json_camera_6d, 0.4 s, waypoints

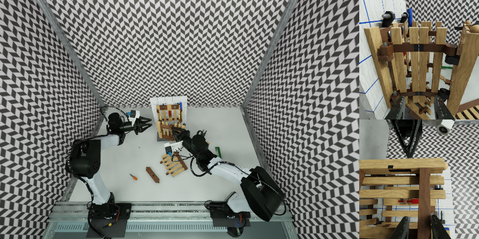R -31 58 775, -67 -54 50, -3 -66 -75, 25. L -173 17 850, 97 -18 13, 22 76 -61, 32. Camera 887, -1 -63 -77
{"right": {"position": [-0.031, 0.058, 0.775], "rotation": [-0.739, 0.519, -0.430, -0.026, -0.659, -0.751], "gripper": 0.025}, "left": {"position": [-0.173, 0.017, 0.850], "rotation": [-0.010, -0.627, -0.779, 0.222, 0.758, -0.614], "gripper": 0.032}}

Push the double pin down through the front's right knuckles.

{"right": {"position": [0.013, 0.123, 0.731], "rotation": [-0.693, 0.284, -0.662, 0.008, -0.916, -0.402], "gripper": 0.023}, "left": {"position": [-0.173, 0.017, 0.850], "rotation": [-0.011, -0.627, -0.779, 0.222, 0.758, -0.613], "gripper": 0.031}}
